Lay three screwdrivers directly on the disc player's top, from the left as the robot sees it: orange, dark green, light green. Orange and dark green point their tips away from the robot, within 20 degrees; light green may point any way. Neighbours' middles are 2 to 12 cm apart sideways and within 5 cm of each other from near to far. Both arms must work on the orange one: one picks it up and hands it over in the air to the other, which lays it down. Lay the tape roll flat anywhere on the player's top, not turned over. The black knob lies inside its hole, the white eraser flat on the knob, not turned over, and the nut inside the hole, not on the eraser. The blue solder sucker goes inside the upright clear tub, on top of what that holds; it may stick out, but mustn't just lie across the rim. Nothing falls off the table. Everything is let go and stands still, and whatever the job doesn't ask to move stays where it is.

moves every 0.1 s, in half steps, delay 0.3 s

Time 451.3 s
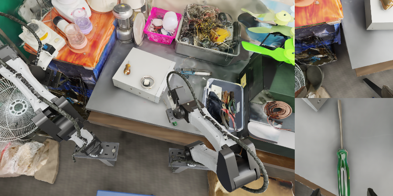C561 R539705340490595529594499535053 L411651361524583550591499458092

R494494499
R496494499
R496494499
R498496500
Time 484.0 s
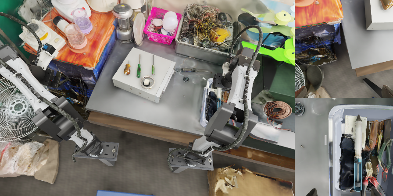C561 R590674361504597525598501481068 L411651361524583550591499458092

R447434459522498498508
R471464475512502500505
R487484486506502501500
R495490495
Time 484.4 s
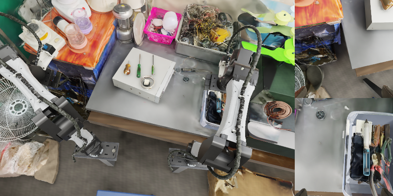C561 R579659354506591541599500484090 L411651361524583550591499458092

R498490498
R498490498
R498490500506502497500
R498490500506500497500
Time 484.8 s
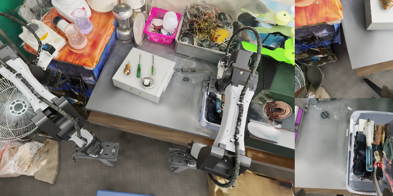C561 R577657352506590542599501484093 L411651361524583550591499458092

R498490500
R502494500
R504498501
R505500503
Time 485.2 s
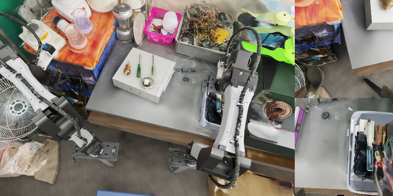C561 R576656351506590544599502484093 L411651361524583550591499458092

R503500504
hold
hold
hold
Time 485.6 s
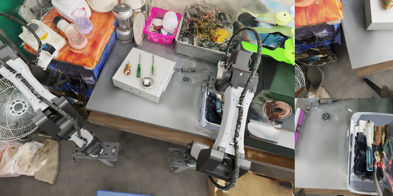C561 R576656351506589544599501484093 L411651361524583550591499458092

hold
hold
hold
hold
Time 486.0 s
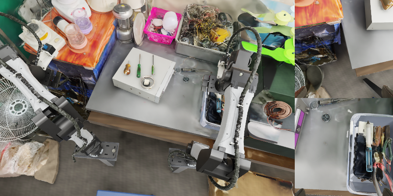C561 R576656352507589545599501484093 L411651361524583550591499458092

hold
hold
hold
hold
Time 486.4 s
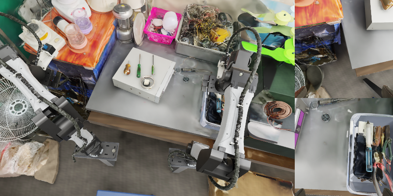C561 R576656352507589545599501484093 L411651361524583550591499458092

hold
hold
hold
hold
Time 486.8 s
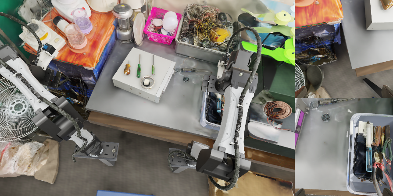C561 R576656352507589545599501484093 L411651361524583550591499458092

done
